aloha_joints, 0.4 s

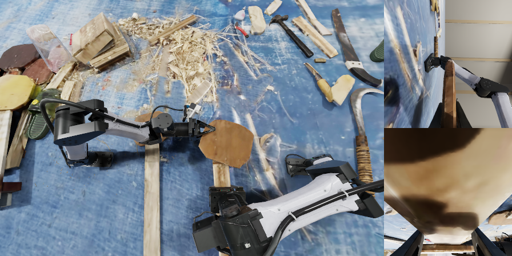R joints 113 130 127 -95 22 -69, -98 -91 144, 39 3 -92, -6 100 1, 58. L joints -74 122 56 65 14 -91, 114 -53 141, 4 -100 -2, 3 -2 100, 14. Camera -82 -3 712, 33 5 -94, 4 -100 -3
[-1.290, 2.136, 0.976, 1.136, 0.248, -1.593, 0.15, 1.970, 2.273, 2.222, -1.660, 0.392, -1.203, 0.63]

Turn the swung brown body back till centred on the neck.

[-1.422, 2.059, 0.861, 1.170, -0.175, -1.584, 0.00, 1.959, 2.281, 2.233, -1.673, 0.391, -1.187, 0.18]
